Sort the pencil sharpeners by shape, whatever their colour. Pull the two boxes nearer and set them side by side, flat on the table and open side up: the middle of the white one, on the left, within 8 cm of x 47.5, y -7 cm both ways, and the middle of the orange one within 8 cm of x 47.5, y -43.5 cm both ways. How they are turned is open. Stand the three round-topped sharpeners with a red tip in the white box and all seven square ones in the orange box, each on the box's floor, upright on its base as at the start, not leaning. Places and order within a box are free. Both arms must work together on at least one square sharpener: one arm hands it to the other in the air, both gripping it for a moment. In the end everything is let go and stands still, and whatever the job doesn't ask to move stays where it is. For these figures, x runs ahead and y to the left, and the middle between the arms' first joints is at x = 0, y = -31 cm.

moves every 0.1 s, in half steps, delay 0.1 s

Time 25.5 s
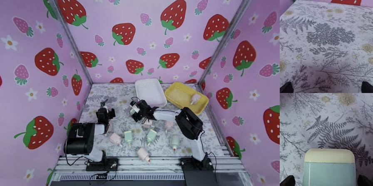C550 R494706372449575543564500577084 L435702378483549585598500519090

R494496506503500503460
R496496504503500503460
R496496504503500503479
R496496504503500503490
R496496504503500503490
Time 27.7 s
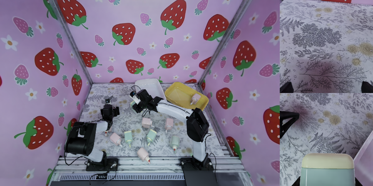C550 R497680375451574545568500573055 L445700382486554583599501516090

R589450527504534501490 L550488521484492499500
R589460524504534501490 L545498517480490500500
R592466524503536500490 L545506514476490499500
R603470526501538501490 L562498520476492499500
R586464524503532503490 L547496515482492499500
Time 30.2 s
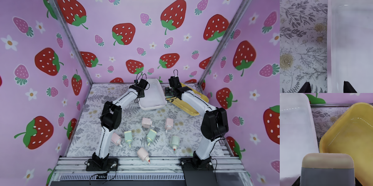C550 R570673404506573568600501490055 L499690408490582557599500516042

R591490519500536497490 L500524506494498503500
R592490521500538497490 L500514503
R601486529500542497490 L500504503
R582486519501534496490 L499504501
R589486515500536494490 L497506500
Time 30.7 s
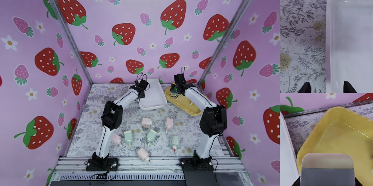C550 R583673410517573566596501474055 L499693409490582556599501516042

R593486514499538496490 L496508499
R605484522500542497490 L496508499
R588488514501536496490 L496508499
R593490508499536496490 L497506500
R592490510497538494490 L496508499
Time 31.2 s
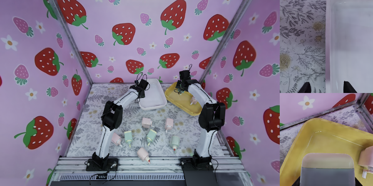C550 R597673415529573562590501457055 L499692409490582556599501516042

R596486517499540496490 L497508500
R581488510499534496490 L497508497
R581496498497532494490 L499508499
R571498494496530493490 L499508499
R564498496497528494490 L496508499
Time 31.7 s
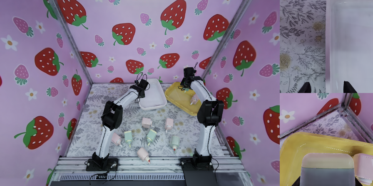C550 R609673421538573557582502443055 L499692409490582556599501516042

R559496497497526494490 L497508500
R554496491497524494490 L497508500
R545492489497520494490 L499508499
R537496486497516494490 L499508499
R532500484497514494490 L497508500
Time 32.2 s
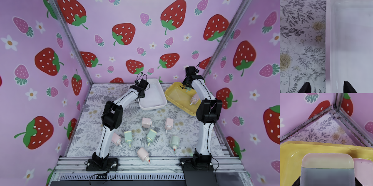C550 R615675423542574553577502436055 L499692409490582556599501516042

R531504486499514493490 L497508500
R531510486499514493490 L497508500
R532514487499514493490 L499508499
R530512487497512494490 L497508500
R530504487499512493490 L496506499
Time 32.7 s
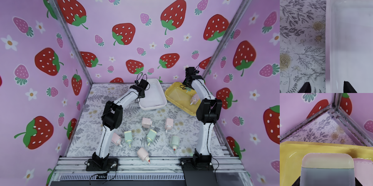C550 R616676423543574552576501435055 L499693409490583556599501516042

R528500489499512493490 L497504500
R527500487499512493490
R527500487499512493490
R527500487499512493490 L499504499
R527500487499512493490 L499504499
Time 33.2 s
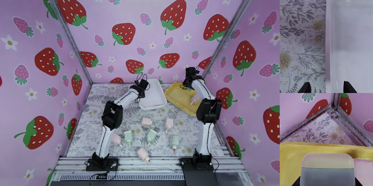C550 R616676423543574552576501435055 L499693409490583555599501516042

R525500489499512493490 L499504499
R525500489499512493490 L497504500
R523502489497510494490
R520502489499508496490
R518502490499508496490
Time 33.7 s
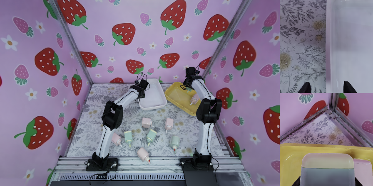C550 R617677423545573551575501434055 L499693409490583555599501516042

R517500489499506496490
R517498489499506496490
R517498489499506496490
R517496491499506496490
R517494491499506496490
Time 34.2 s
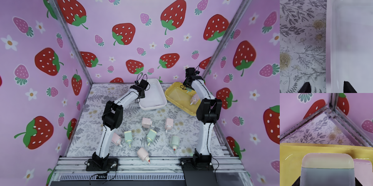C550 R618677422545573551575500433055 L499694409490583555599502517042

R516494490499506496490
R516494490499506496490
R516494490499506496490
R516494490499506496490
R516494490499506496490
R514494491499506496490
R511496491
R507496493
R503496494
R501496496
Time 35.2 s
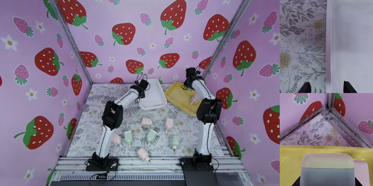C550 R619677422548573550573499432055 L499694409490583555599502517042

R501498496
R489524494 L501522507
R479552493 L506544514
R479550493 L506544514
R483552497 L504552516
R484544510511500500490 L501550516
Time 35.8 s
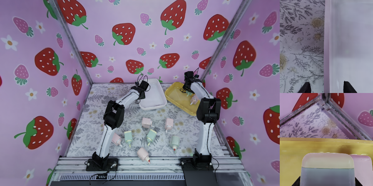C550 R619687419548575545572495431055 L500699410489583554599503517042

R487544513511500500490 L499546516
R489550511510500501490 L494552511
R490550516511498500490 L492556511
R492554514508498500490 L493542507500502500477
R490554510 L496530504500502500477
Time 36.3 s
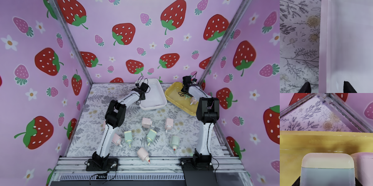C550 R619699419548574547572497430055 L500706413489583555598501518032

R489538511 L497518500500502500478
R490524510 L497512500500502500489
R490510510506498500514 L496514499497502500490
R490508507503498500511 L494514497497502500495
R489508503500498500508 L496514496
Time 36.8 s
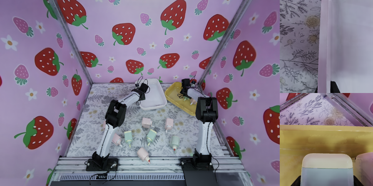C550 R619702421549572549571499430066 L500707413490582556598500518008

R489514497 L494514494
R487516496 L494516494496504504500
R487516496 L494516494496504504500
R482486490496496501500 L483514494496504504493
R476458485496494501500 L472512494496504504493
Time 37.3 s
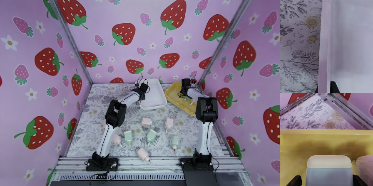C550 R619702421549572549571499430066 L500707414490582556598499518007

R477454483496494501500 L470512493496504504493
R467428476497482503500 L449508492496504504493
R460400472500470503500 L428504490494504506493
R462406476501470504500 L425504490494504509493
R456432473499460504500 L408500490493504510493
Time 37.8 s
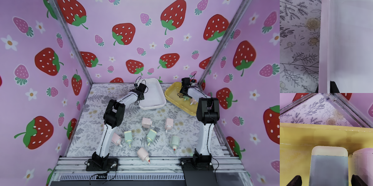C550 R616695418547573551575498434066 L498707414494582557598496517007

R449470472494452506500 L402498488493506513494
R445498465489444506500 L392498483493508513494
R442494471490440507500 L387498483493508513494
R442476479496438507500 L388498482494508511494
R442466482501436507500 L391498479494510511494
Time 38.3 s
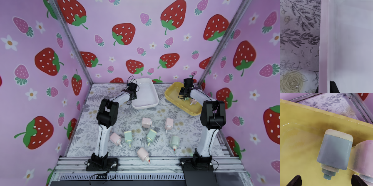C550 R608693412529577557591496458066 L479707415493582557598496518007

R442464479501434507500 L395498478494512511494
R445468476501434507500 L398498478494514511494
R448472476500434506500 L399498476494514511494
R445474473500434506500 L399498474494514511494
R442474471499434504500 L401496469496514510494
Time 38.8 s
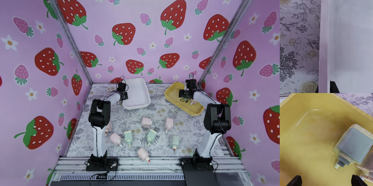C550 R602690409510579561599497487066 L463707415494582557598496517007

R440476466497434506500 L402498468496514510494
R440476461496434504500 L404496466496514510494
R442480456494434506500 L405496465496514510494
R442480454494434506476 L408496462496516510494
R442478454494434506476 L409498458496516510494
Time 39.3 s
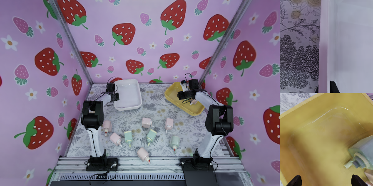C550 R594690405488581558597497524055 L443707412496583556599496514007

R440472455496434504488 L412498452499516510494
R440466458497434506500 L415498449499518510494
R442462459499434507500 L422500448499518510494
R443470458497438506500 L433500451499518510494
R453478462496452507500 L456500459499516510494
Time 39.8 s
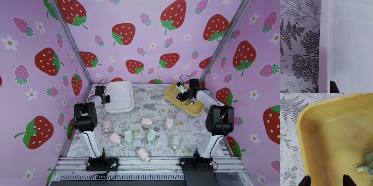C550 R587687400472583548583496555043 L426707406497583556599495512007

R453498470494460509500 L470502465499516510494
R453510479494468509500 L479502468499516510494
R455518486493472510500 L479504468499516510494
R456522487493476510500 L477504466497514511494
R459516487494480511500 L482504470497514511494
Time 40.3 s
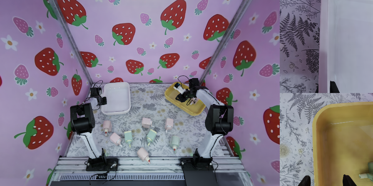C550 R584689399466584543575496566043 L422707403499582557599495509007

R463510489496484510500 L486504472496512510494
R466508492497486511500 L486504472496512510494
R466512494497488511500 L484504470496512510494
R465518496496488510500 L484506468496510510494
R465518496496488510500 L484506468496510510494
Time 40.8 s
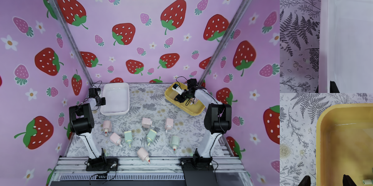C550 R583690399465584542573496568043 L420707402500582557600495507007

R467514493494490511500 L487506470496510510540
R475506492497490511500 L490506473496510510540
R476502490497492511500 L493504476497508508531
R476500490497492511500 L501496484501508504505
R476502487496492510500 L506492489501506501500
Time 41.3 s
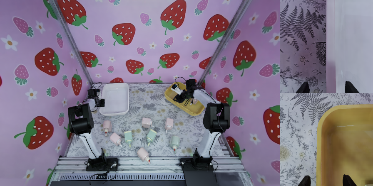C550 R581692400465584542572496569043 L418709399497584555600499506047

R476502487494492511500 L506490491503506500500
R476502487494492511500 L506488491503506500500
R476502487494492511500 L507488493503506500500
R476502487494492511500 L507488493503506500500
R476502487494492511500 L506488494504506499500
R479502487496492510500 L507488496506506500500
R483502489496494507500 L506488494506506500500
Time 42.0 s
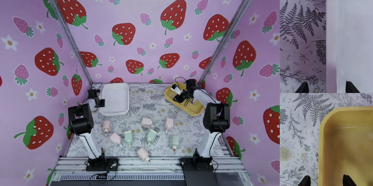C550 R580692399462583541571498570043 L418709399497584554600500506048

R489500492499496504500 L506488494506506500500
R493502493 L506486494506506500500
R496502493 L507486496506506500500
R496502493 L507486496506506500500
R496502493 L507486496506506500500
R497502494 L507486496506506500500
R497502494 L507486496506506500500
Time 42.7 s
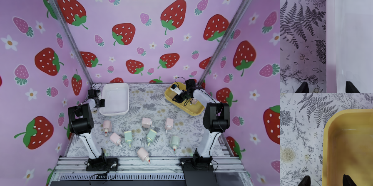C550 R579692399460583540570499571043 L418709398497584554600500506048

R497502494 L506484497506506500500
R497502494 L503480503506504500500
R497502494 L503484506506504500500
R497502494 L503490506
R497504494 L503492506
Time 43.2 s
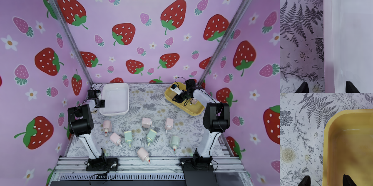C550 R579692399460582540570500571043 L418708397497584554600501504048

R499504493 L503492506
R500504494 L503492506
R499502496 L503492506
L501492504
L501492504
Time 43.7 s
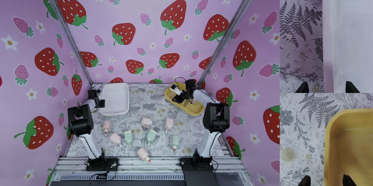C550 R578692399460583539570500571043 L418708398498584554600500503048

L500494503
L500494503
L500494503
L499494501
L499494501
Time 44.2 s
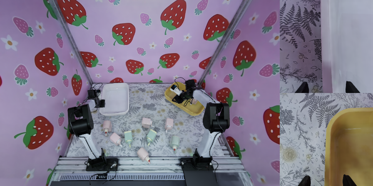C550 R578693398459583539570501572043 L418708398498584555600500503048

R501496501 L499496501
R501496501 L499496501
R497516506 L499466499
R493536510 L499436493
R493538513 L499432493
R493546516 L500418492
R494548520 L503420483
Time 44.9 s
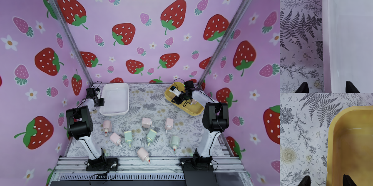C550 R577697399459583538569501572043 L418699398498582557600501503048

R494550520 L506418472494500497500
R497538517 L506442477494500497500
R499532516 L514458458492500497500
R499526516 L522478435486498497500
R499530516 L531484412482498496500
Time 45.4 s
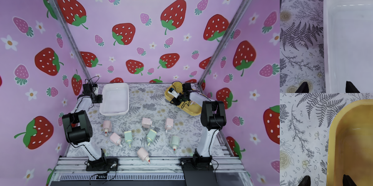C550 R576703400459582539568500573043 L419686393498582558600501503048

R499528510497504500484 L536494401480498497500
R501522507497504500484 L536506398477496497500
R503514506497504500491 L539516398477496497500
R504510507 L529520425480496497500
R503510506499504499488 L527518425480496497500
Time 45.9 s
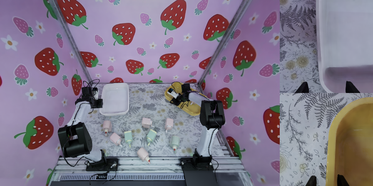C550 R575705401459583538568500573027 L425682376499585553600500502048

R504510507499504499488 L528516421482494499500
R504510507499504499494 L535516405479494499500
R501510504 L528514424482494499500
R501510504497504500493 L525512426482494499540
R501510504497504500493 L525516421479494499540
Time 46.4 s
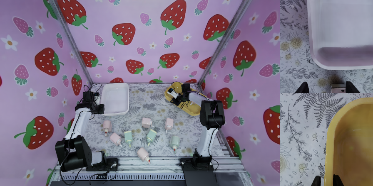C550 R576705401459583539568499573012 L430680364499587549600500502066

R501510504 L532518402476494499522
R501510501 L524514422479494499500
R500510500 L524516419479494499500
R501510501 L525520415477492500500
R501510501 L532520399475494500500
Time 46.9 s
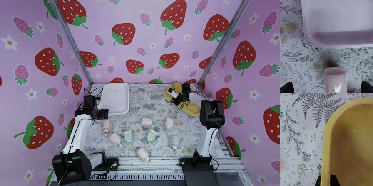C550 R576705401460582539569499573008 L436680351500590544600499502088

R500510500 L521516422479494501500
R489508497496500501492 L517534432479492501500
R476504493496496501492 L517558435476492502500
R455500486496492501494 L514570449477492500500
R435496478494488503494 L504562473484492501500
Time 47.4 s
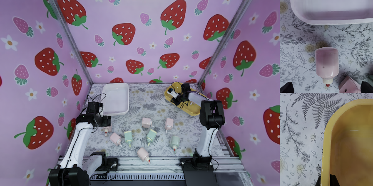C550 R575705402460583540568497573007 L441684339501593537600499501088

R418494472493482504494 L497540492490492501500
R407494466492478506494 L494522500494494503500
R408494465493478507494 L496512501494494503500
R409494466493478507494 L496512499494494503500
R411494465493478507494 L496512496492494503500
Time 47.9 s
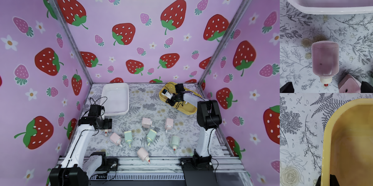C550 R561705399458583536559495580007 L441688338500593536600499503088

R408494465492478509494 L497512494492496503500
R408494465492476509494 L497512494492496503500
R407494466492476509494 L497512494493496501500
R407498469492476509494 L497512494494496503500
R409500472493476507494 L497512494493496501500
